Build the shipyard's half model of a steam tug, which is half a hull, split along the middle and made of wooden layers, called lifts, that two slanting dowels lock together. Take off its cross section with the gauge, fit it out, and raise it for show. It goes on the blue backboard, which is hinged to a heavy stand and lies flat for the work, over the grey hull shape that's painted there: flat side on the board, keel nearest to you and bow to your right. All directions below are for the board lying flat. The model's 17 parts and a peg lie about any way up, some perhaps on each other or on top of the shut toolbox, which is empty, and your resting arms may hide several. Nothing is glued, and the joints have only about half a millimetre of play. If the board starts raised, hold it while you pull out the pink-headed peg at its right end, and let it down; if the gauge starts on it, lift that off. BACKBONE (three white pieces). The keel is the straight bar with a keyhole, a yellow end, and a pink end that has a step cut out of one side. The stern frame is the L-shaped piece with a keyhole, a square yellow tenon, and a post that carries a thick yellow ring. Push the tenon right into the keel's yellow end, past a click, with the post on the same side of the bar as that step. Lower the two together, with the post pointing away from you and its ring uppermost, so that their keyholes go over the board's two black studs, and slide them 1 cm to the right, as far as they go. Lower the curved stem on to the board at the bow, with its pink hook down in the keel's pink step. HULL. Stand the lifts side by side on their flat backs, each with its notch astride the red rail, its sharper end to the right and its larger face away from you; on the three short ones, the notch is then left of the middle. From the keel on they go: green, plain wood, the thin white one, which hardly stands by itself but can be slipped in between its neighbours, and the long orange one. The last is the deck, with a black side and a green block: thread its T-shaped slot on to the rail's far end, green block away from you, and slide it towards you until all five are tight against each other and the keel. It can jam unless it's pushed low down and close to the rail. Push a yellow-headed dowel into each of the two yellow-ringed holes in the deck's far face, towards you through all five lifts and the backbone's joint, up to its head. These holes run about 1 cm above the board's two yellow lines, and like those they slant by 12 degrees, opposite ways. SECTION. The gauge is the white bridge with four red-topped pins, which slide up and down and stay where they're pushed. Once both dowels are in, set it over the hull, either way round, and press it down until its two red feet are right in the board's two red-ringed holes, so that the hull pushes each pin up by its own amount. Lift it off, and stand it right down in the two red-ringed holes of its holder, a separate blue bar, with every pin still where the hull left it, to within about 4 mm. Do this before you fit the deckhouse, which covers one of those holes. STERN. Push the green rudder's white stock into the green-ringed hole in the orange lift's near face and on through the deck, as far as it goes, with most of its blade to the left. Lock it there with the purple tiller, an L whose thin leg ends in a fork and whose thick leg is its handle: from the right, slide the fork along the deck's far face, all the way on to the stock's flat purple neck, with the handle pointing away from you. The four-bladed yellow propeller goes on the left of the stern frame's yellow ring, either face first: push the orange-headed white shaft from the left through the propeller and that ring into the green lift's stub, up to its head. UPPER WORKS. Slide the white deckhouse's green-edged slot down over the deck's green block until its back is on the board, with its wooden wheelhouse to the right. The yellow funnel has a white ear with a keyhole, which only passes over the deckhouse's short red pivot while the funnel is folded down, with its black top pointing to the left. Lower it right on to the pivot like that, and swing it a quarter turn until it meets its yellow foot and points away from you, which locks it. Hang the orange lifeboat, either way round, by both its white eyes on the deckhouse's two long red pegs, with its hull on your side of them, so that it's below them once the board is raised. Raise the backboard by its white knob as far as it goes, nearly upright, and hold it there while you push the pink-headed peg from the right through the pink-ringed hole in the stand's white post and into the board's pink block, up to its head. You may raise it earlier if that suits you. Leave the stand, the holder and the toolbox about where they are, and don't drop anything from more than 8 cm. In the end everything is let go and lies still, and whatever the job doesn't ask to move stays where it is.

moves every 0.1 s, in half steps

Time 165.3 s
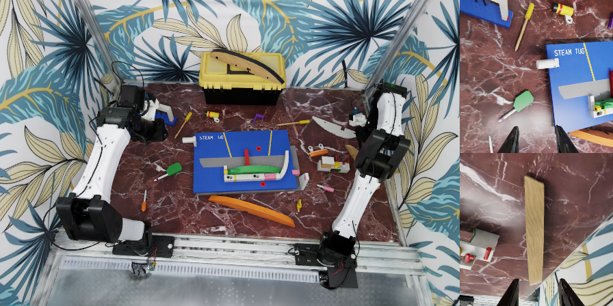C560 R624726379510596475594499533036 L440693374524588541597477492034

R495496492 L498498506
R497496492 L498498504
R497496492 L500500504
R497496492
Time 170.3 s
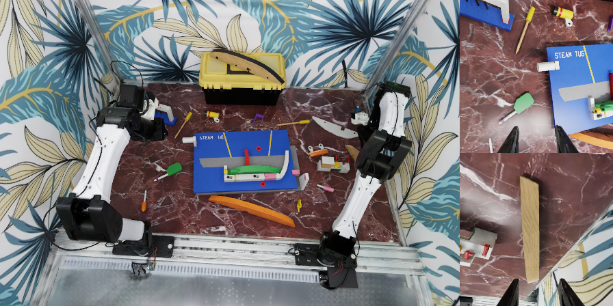C560 R625725380510597478595498533036 L440693375524587543597477492034

R495498486494500502500
R495498486494500502500
R495498486494500502500
R495498486494500502500
R495498486494500502500
R495498486494500502500
R495498486494500502500
R495498486494500502500
R495498486494500502500
R495498486494500502500
R495498486494500502500
R495496488
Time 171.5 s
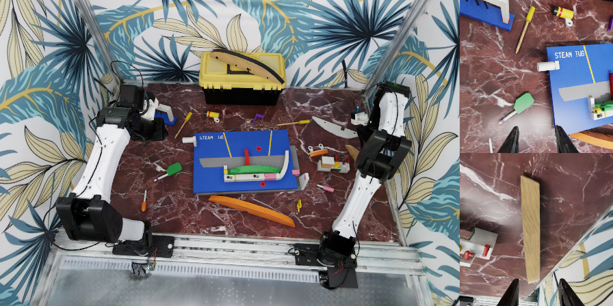C560 R625725380509597477595498532036 L440693375524587543597477492034

R495496488
R495496488
R495496488
R495518484
R497536480
R499544484
R511530509514500495500
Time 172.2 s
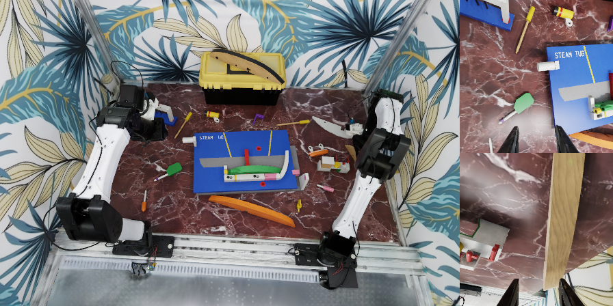C560 R621733371503593463594510532036 L440693375524587543597477492034

R522516535525498490500
R529512552533498486500
R532518560535498486500
R534522562535498486500
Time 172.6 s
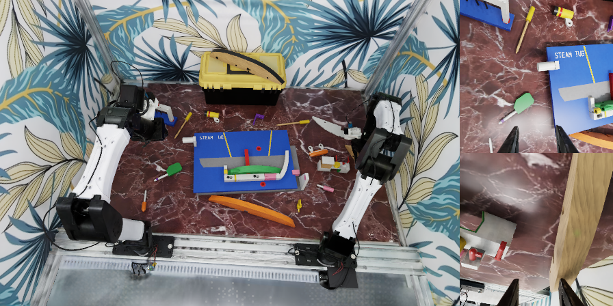C560 R620733368503592461594511532036 L440693375524587543597477492034

R534528560533498486500
R534534558533498488500
R536538558531498488500
R536542558531498488500
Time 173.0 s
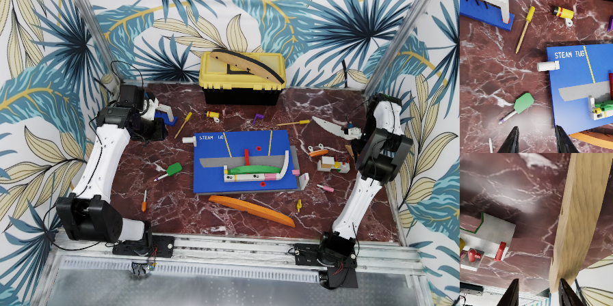C560 R620733368504593463594509532036 L440693375524587543597477492034

R536540558529498488500
R534540558527498490500
R534540558527498490500
R534540558527498490500
R534540556527498490500
R534540556527498490500
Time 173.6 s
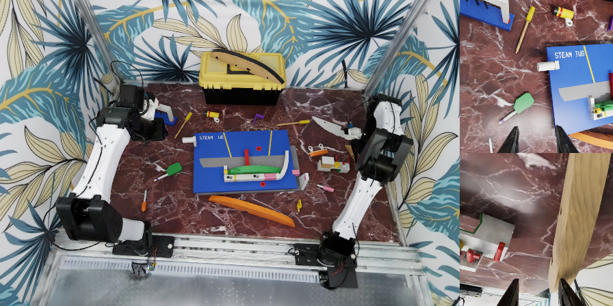C560 R621733368504593464594508532036 L440693375524587543597477493034

R534540556527498490500
R534540556527498490500
R534540556525498490500
R530512562525498490500
R529484570525500490500
R525456577525500490500
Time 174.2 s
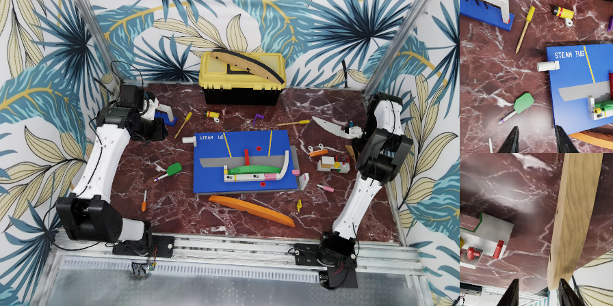C560 R622731370505594466594507532036 L440693375524587543597477493034

R521436577527500490500
R513454551520500495500
R501480518
R490504493492500505500
